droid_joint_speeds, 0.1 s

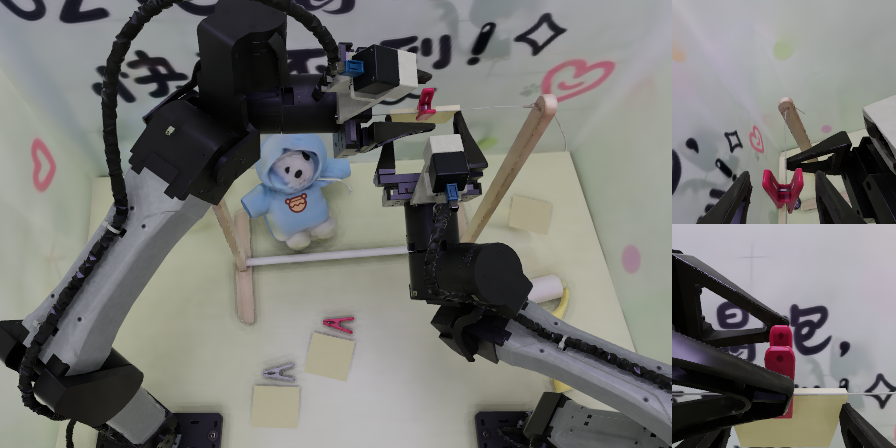R joints 55 77 53 53 47 -24, 315 -78 428, 94 6 34, 5 -100 3, 75. L joints -36 101 119 -30 46 32, 305 -66 476, 12 -98 -14, -92 -6 -40, 48. Camera -11 21 872, 41 0 -91, 0 -100 0

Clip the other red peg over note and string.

[0.00, 0.00, 0.00, 0.00, 0.00, 0.00, 0.25, 0.01, -0.03, -0.04, 0.03, -0.03, 0.03, 0.48]
